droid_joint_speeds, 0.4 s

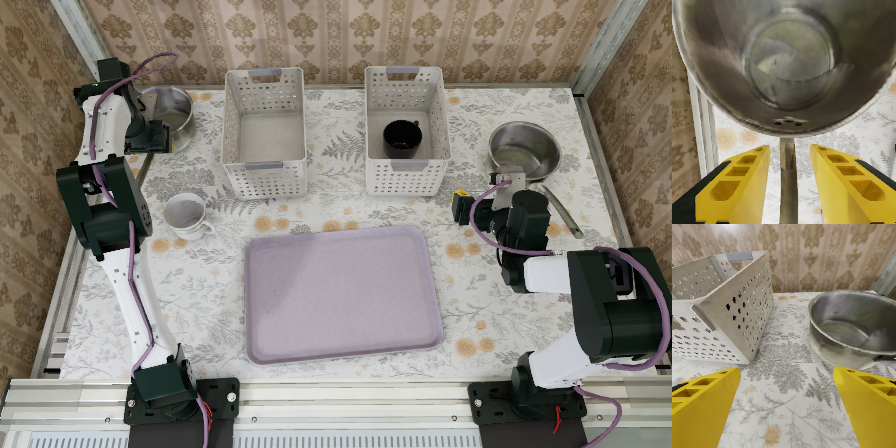R joints 0 89 23 43 -4 2, 386 -270 87, 91 13 -40, 11 -99 -6, 94. L joints 11 135 121 -59 4 11, 512 427 73, 29 1 -96, 4 -100 0, 40. Camera -161 28 956, 48 0 -88, 0 -100 0

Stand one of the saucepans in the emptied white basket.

[0.00, 0.00, 0.00, 0.00, 0.00, 0.00, 0.00, 0.00, 0.00, -0.11, 0.11, 0.00, 0.00, 0.58]
